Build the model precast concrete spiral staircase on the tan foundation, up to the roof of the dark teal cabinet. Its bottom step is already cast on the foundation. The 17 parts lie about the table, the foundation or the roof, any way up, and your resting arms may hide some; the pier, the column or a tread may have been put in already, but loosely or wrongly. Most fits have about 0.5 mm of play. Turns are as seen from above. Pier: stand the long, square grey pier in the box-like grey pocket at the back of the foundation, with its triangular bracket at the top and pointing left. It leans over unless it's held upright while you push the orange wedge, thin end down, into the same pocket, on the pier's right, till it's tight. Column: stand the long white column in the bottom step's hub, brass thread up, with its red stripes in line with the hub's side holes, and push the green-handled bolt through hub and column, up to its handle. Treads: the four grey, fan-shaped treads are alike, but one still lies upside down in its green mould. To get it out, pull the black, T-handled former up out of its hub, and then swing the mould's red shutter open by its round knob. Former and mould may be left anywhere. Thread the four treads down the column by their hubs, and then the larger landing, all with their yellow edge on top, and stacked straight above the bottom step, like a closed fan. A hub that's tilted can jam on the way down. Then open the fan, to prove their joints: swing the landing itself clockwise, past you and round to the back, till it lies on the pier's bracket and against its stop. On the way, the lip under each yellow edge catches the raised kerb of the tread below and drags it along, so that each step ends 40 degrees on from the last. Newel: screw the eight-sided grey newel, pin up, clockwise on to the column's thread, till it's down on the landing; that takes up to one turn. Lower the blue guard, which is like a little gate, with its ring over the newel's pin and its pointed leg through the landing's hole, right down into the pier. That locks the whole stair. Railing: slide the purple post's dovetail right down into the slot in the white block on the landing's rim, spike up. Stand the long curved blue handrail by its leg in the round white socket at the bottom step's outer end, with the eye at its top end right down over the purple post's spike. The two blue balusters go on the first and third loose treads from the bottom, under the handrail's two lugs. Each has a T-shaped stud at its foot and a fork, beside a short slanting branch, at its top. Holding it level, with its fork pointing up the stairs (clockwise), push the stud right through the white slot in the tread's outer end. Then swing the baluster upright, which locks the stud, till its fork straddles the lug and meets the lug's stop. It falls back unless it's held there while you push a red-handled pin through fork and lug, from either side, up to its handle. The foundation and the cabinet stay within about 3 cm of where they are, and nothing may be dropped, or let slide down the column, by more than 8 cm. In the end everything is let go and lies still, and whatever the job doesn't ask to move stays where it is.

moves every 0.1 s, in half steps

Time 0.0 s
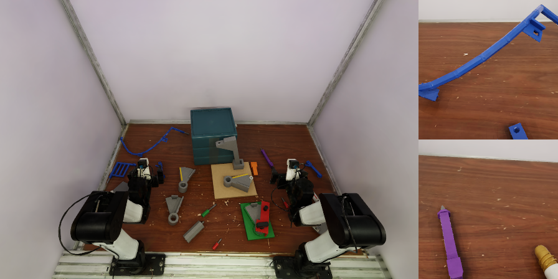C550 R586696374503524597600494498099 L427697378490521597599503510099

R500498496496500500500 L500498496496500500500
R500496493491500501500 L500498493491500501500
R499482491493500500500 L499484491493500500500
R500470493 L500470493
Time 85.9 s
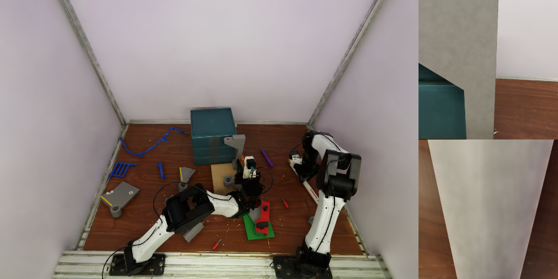C550 R614716365508597477595499530022 L535681377491498600600497509035

L496552493495508515500
L495566491492510517500
L496566490492512517500
L497562488493514516500
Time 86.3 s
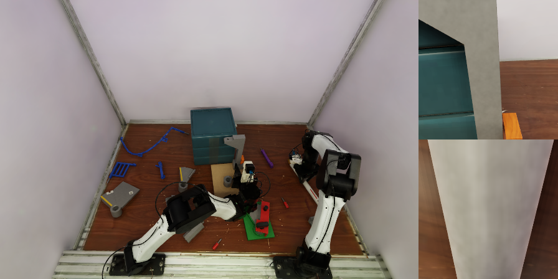C550 R614717365508597476595499530022 L534690375494502600600506506035

L496560486492514514500
L495562484492514514500
L496554474491514512500
L496550467494514513500
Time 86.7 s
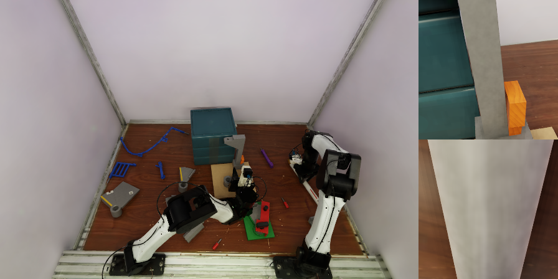C550 R614717365508597476595499530022 L532696374498503600600509502035

L498552452491516520500
L501554436490516530500
L504554427488518538500
L502546431488518538500
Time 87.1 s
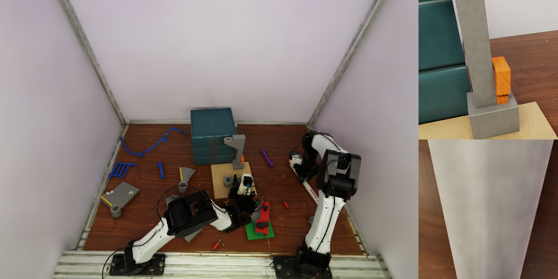C550 R614717365508597476595499530022 L533699365505504600599511495035

L496538439490514537500
L493530443491514536500
L493524443495514534500
L491520440495514534500
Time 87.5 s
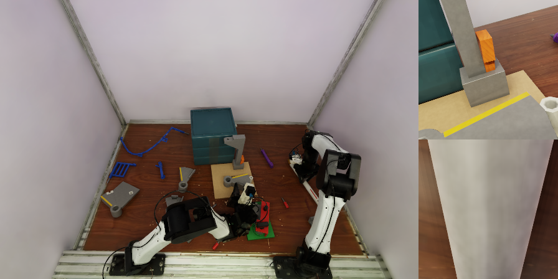C550 R614717365508597476595499530022 L533703356510508599597523488035

L491512440497514533500
L494498440500512526500
L499496430501516528500
L496496432500516526500
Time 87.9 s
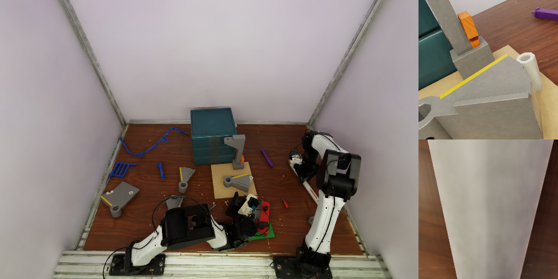C550 R614717365508597476595499530022 L533706345517511598591536480035

L488480446503512520500
L484476451504510518500
L483474449504510518500
L483470449505508516500
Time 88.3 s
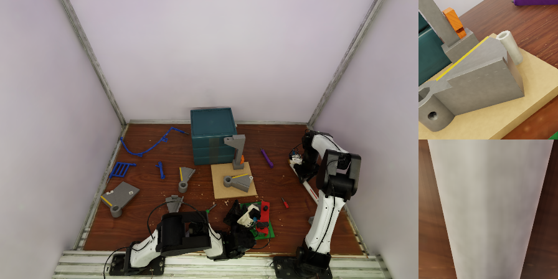C550 R614717365508597476595499530022 L532707336523513596584547473035

L479464443506510517500
L473464437507512519500
L468466428508516525500
L465466423509520530500
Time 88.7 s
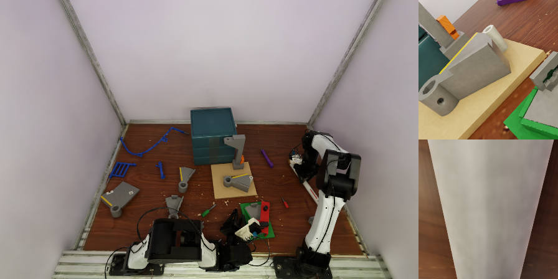C550 R614717365508597476595499530022 L529705324532514594574559467035

L474468450506512522500
L476458454503518520500
L477450451499524522500
L477456458499522517500
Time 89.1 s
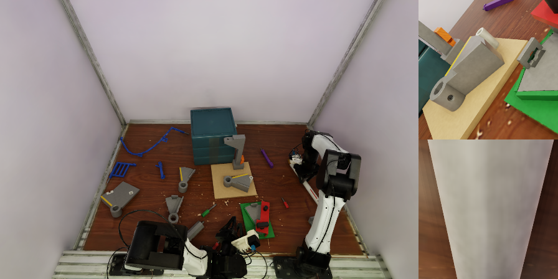C550 R614717365508597476595499530022 L526699315540517590562567460035

L488446453492528510500
L491444459486530508500
L488448465485528509500
L499436468480526494500
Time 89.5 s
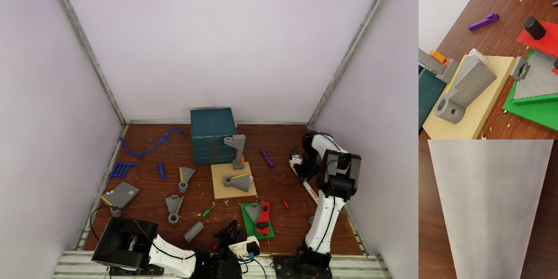C550 R614717365508597476595499530022 L525690309552522583554566448035

L508436474477524486500
L514440477478522483500
L522420479477520474500
L529406482476518465500
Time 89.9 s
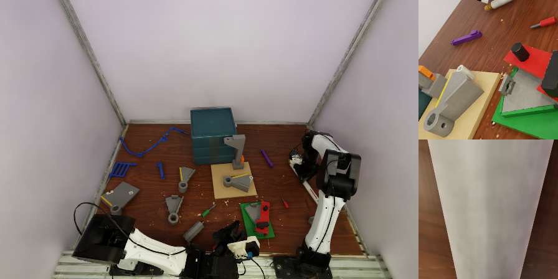C550 R614717365508597476595499530022 L527682305562526574551558437035

L527406486476516465500
L526400489477516463500
L524396490479516461500
L523394495479514461500
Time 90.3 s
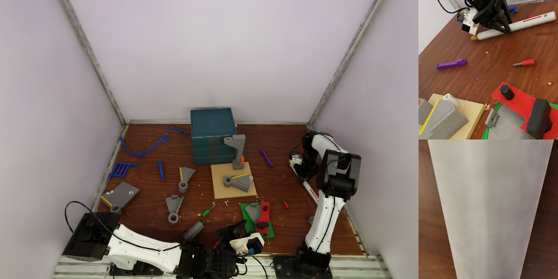C550 R614717365508597476595499530022 L532670302571523566553544427035

L518388496479514459500
L515388498480514460500
L511396498482512464500
L507406500485512467500
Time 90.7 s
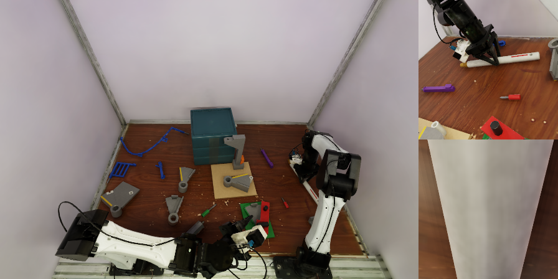C550 R614717365508597476595499530022 L535658301578518560553531421035

L503418501487510471500
L499426503489508474500
L499430503491506477500
L498432504493506476500
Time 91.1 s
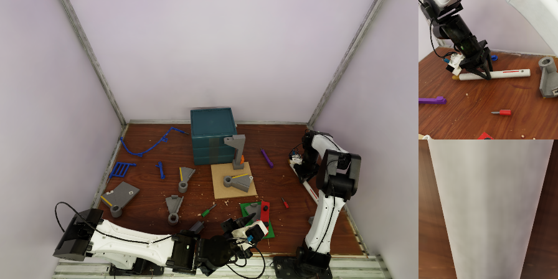C550 R614717365508597476595499530022 L536652300581515557552524418035

L496436505494504478500
L494438506494504478500
L494434506494504478500
L494432506493504476500
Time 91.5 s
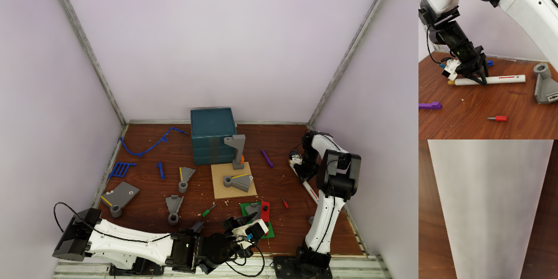C550 R614717365508597476595499530022 L537650300583514555551522417035

L493434507494502478500
L491442505495502480500
L490448506496500482500
L490452506494500483500
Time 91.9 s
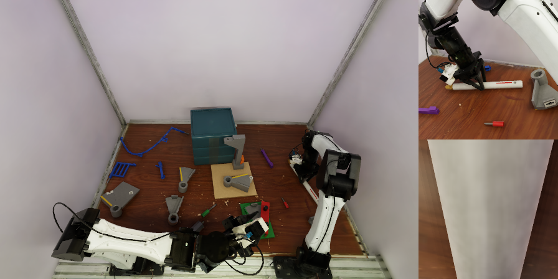C550 R614717365508597476595499530022 L537648300584512554551520416035

L491452508495500484500
L490452506495500484500
L490456506496500486500
L495474503498500489500
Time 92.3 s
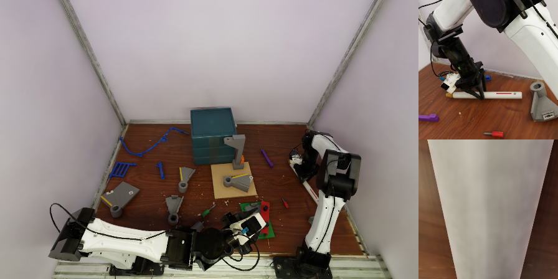C550 R614717365508597476595499530022 L536642301584508554552516416035

L499492503
hold
L503504501
L503504498
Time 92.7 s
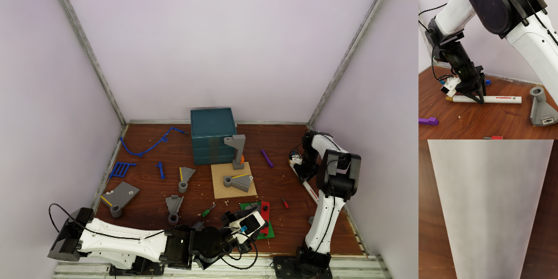C550 R614717365508597476595499530022 L536641301584507553552514416035

L502506499
L502508499
L502508499
L502510499
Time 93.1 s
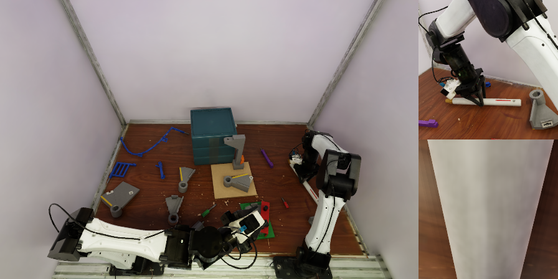C550 R614717365508597476595499530022 L536641301584506553552514416035

L502510499
L502510499
L502510499
L500508500
L500506500
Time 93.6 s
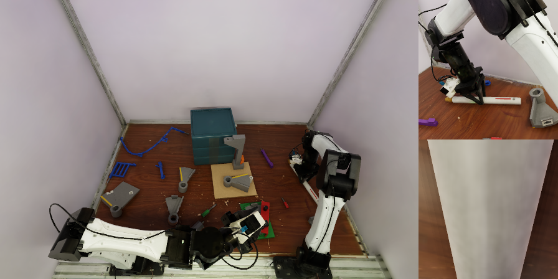C550 R614717365508597476595499530022 L536641301584507553552514416035

L498504501
hold
hold
hold
L499470506498504492500
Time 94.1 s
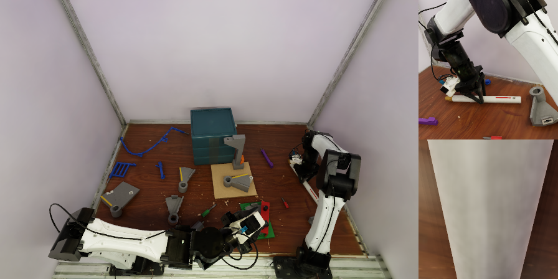C550 R614717365508597476595499530022 L536642301584507553552514416035

L499440510496508482500
R499500503 L498410515492512472500
L497408511492510472500
R500500500 L492390517493510466500
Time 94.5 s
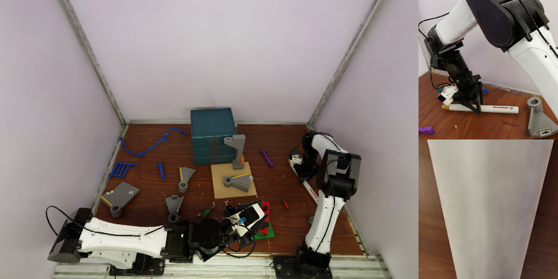C550 R614717366508597476595499530022 L537637304586503551551509414035

R500498496 L486386523495510465500
R498498492498500501490 L483380537496510463500
R498498492 L483394527496510467500
R496484490 L479396527498508466500
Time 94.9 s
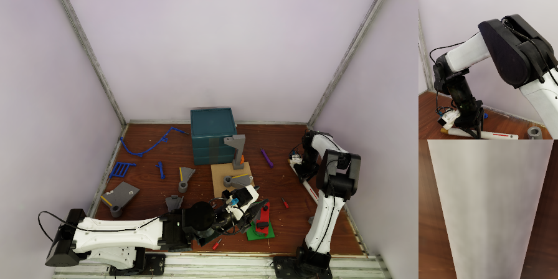C550 R614717366508597476595499530022 L536626310586494550550502413035

R496468490 L476398534501508467500
R494454490496500500490 L470392547501506467500
R494454490 L473402536503506470500
R486438504502498496490 L462396545504506469500
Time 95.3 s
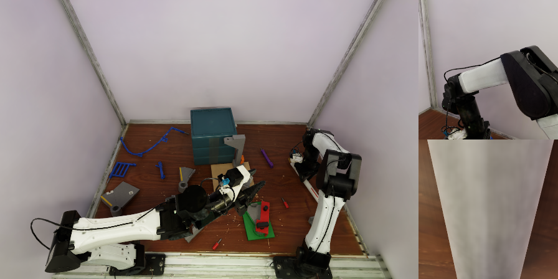C550 R614714366508597475595500530022 L533617319585486551551496414035

R478426514509498495490 L452394563508506467500
R471416522514498492490 L446408580507502472500
R466410528520498490490 L448424572507504477500
R466408528521498489490 L459446556508508483500
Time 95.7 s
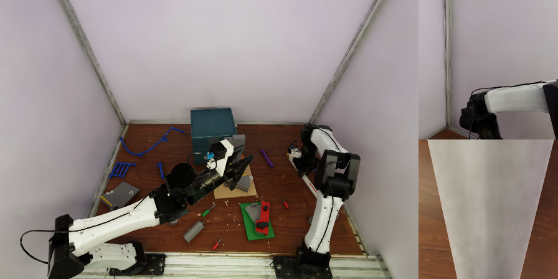C550 R610707369510597479595497532022 L526610335581477554554493416035

R477422516517498490490 L476458529507512489500
R476416522523498488490 L480480529504510495500
R471410525527498486490 L486504534500510500500
R463396535533498485490 L483522548499506506500
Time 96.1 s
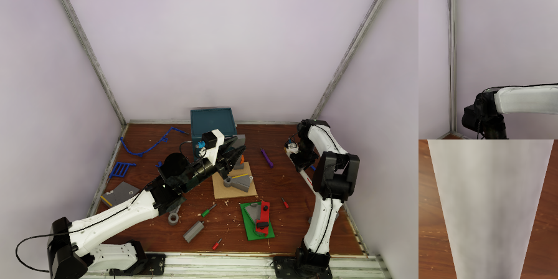C550 R606700373513598486594492534022 L521609343581476553553493416035

R466402533532498487490 L485524544498504504500
R465404531535498488490 L490540537495506508500
R466406525538500489490 L491550536494506509500
R461404529542498488490 L486560546493504511500
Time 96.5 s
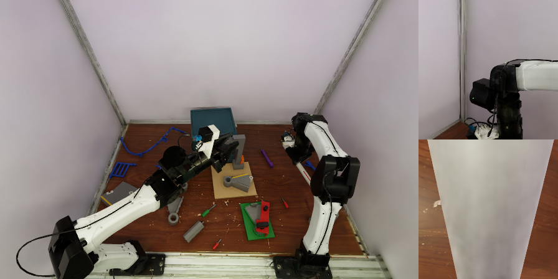C550 R600691377517599498592485535022 L518617351582482555554493416035

R466414528539498490490 L490548537494502509500
R463420523541498491490 L490550534493502507500
R460426520542500493490 L489552532491502508500
R455424518548500494490 L483562541490500511500
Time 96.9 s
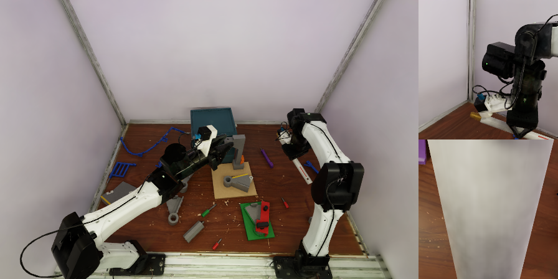C550 R593683378519598511591478536022 L516626358582490557556492418035

R464428522544500494490 L488546531493500507500
R457424522550500497490 L490546525493502507500
R449422517556500499490 L490548525493502507500
R450428514552500501490 L486542527494500506500
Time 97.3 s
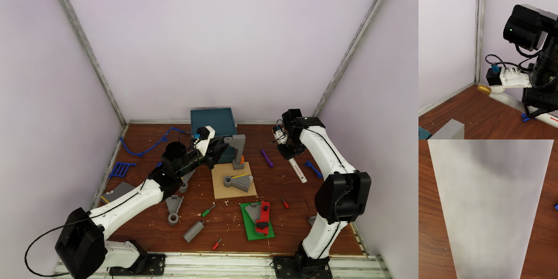C550 R585678377519595525589473536022 L513636364581497558558490419035

R439420512559498504490 L487548529493498507500
R436418514565500507490 L490546525493498507500
R444428511561502507490 L491536520496500505500
R436426506561502512490 L492542521497498507500
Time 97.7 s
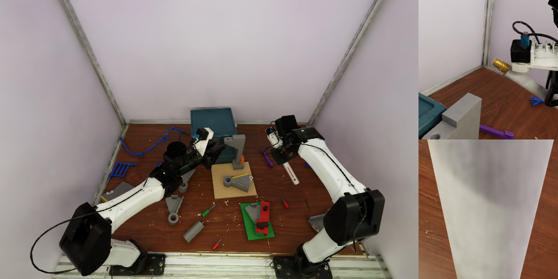C550 R575673372515590541588469536022 L511644368580503560560488421035

R435424509566502516490 L493546523495496508500
R440430509562504516490 L496542521498496508500
R432428504563502522490 L494548525497496511500
R429424506568502526490 L493554528497494511500
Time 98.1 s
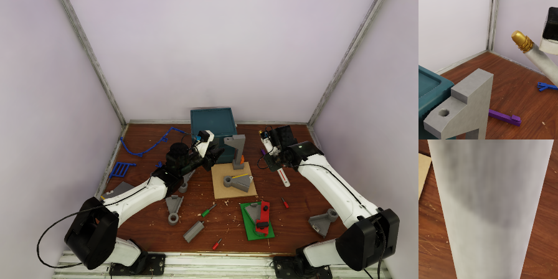C550 R565671367509583555588468534022 L511652371579510561562488422035

R440430509562504525490 L492546526499494510500
R438426510560504529490 L491558524498492513500
R438420517562506532490 L491564524499490514500
R443424518558506530490 L491556524500490512500
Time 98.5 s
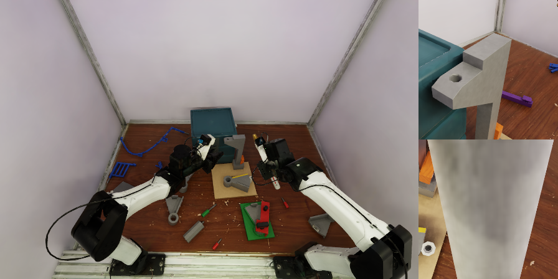C550 R556671363501575566589469533022 L510663374576518562564489424035

R439422516559504534490 L492566521501490513500
R437416520559506539490 L495570515502492515500
R432414516558504542490 L496572512502492515500
R423410517560502548490 L500574500502494515500
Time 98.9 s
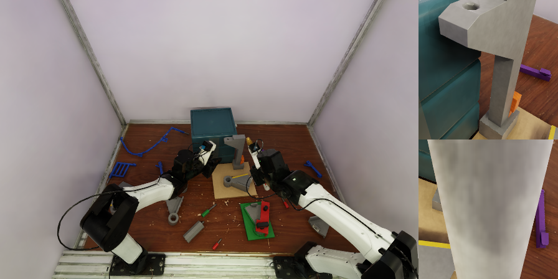C550 R547670360492566575590473533022 L508677375572526564568492427035

R419406517561500554490 L501572490502496515500
R428404521557502552490 L507556484505498511500
R420398523558500556490 L510548475505500509500
R412392528558498563490 L511542468507502507500
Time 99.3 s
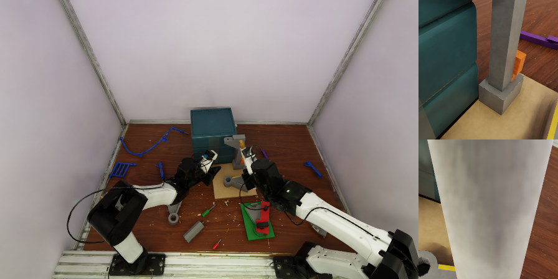C550 R536670359480554582592480535022 L508689371569533564569495428035

R425394527553500559490 L509528473508502505500
R427402533547500558490 L508528467507502503500
R427406538544498557490 L508526460508502502500
R438422536541498552490 L508534444508506502500
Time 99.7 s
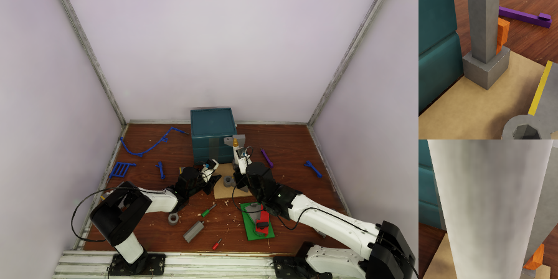C550 R526669362471542586592489536022 L509696364570535563568497426035

R450434529535498546490 L507536435507508503500
R465428519532500541490 L505522455508506502500
R470434516530500538490 L503514463507504500500
R475440513529500536490 L503510470507504500500
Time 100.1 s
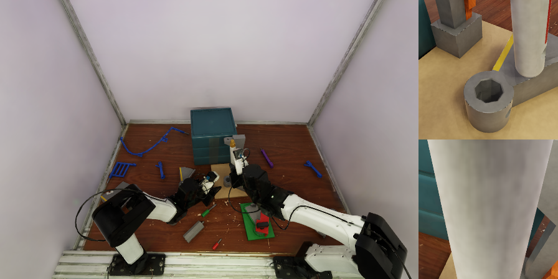C550 R523672364469538587593492537022 L509703355571537560565499424035

R479444511527500533490 L503508477
R479452508526500531490 L504502488
R479448508526500531490 L504492500
R480448510526500531490 L506492501
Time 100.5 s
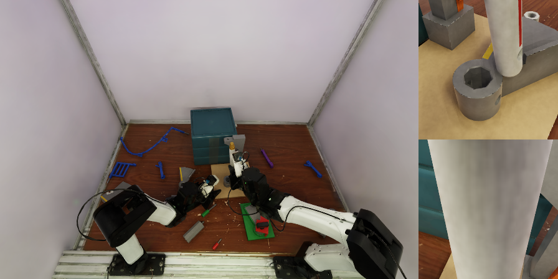C550 R522675365468536588593493536022 L508704352572537559564500423035

R484446508523500530490 L506494501
R484452505520500525490 L504494500
R488458503518500522490 L504496500
R488466503515500521490
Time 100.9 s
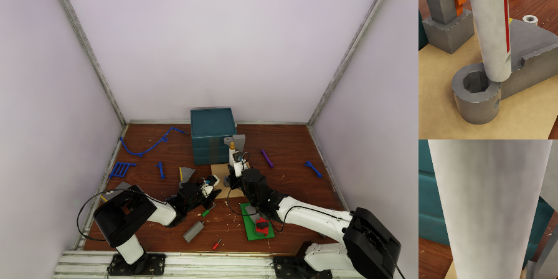C550 R521675365467533589593495536022 L509703352572535560564501423035

R489470502514500519490
R488476500513500518490
R490480499513500518490
R492480498512500516490
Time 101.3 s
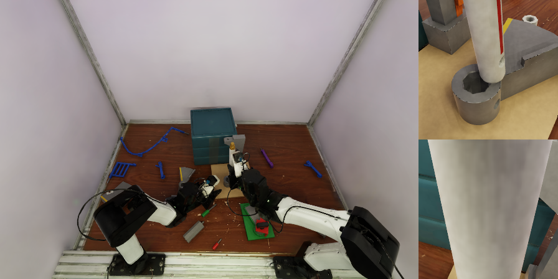C550 R521675365467531589593496536022 L509703352572535560564501423035

R492480498509500515490
R492480498508500514490
R492480498508500514490
R492480498508500514490
R492480498508500514490
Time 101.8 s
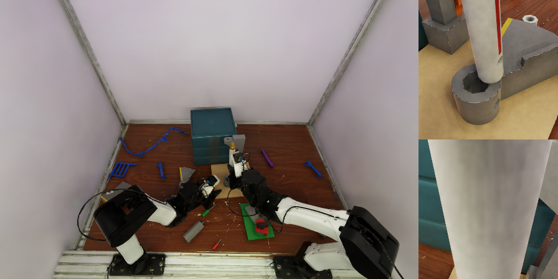C550 R521675365467530589593496536022 L509703352572535560564501423035

R492480498508500514490
R493480500507500512490
R493480500506500510490
R494480501505500509490
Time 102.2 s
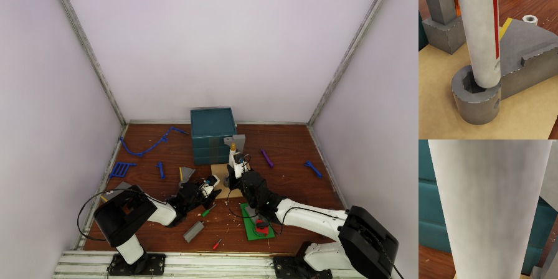C550 R521675365466528590593498536022 L509703352572535560564501423035

R497482502506500506490
R498480504506500506490
R498482504505500504490
R498482504505500504490
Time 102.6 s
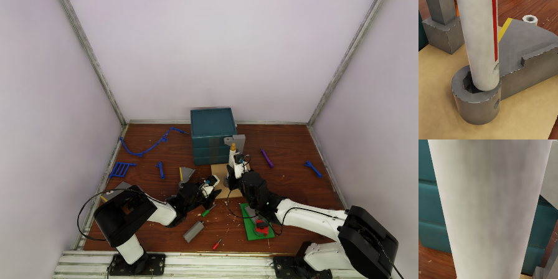C550 R520675365466528590593499536022 L509703352572535560564501423035

R498482504505500504490
R499482503
R499486503
R499488503
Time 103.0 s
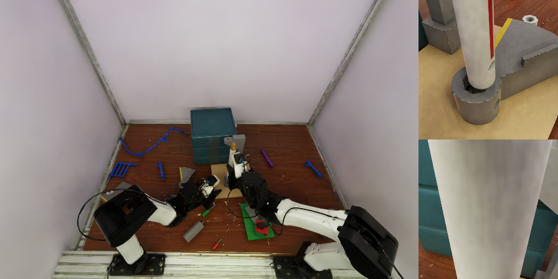C550 R520674365465526590593500536022 L509703352572535560564501423035

R501490502
R501492502
R501492502
R501492502
R501492502
R501492502
R500492500
R502498503
R505502504503498501490
R506504506
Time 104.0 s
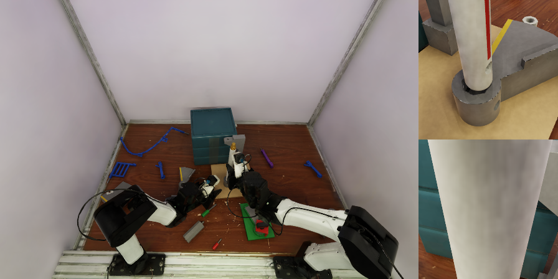C550 R519673365464525590593501537022 L509703353572535560564501423035

R505508504
R506514501
R504518500
R505520497
